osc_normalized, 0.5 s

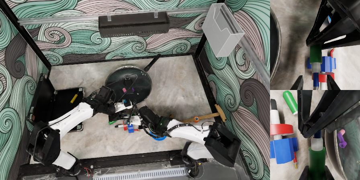R 237 -45 103, 58 47 -67, 78 -11 61, 20. L 238 22 123, -2 -64 -77, -99 -9 10, 34. Camera -116 -31 968, 52 -2 -86, -9 -100 -3

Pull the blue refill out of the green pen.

[-0.005, -0.085, -0.084, -0.086, 0.033, -0.043, 1.00, -0.010, 0.040, -0.017, 0.025, 0.020, 0.017, 1.00]
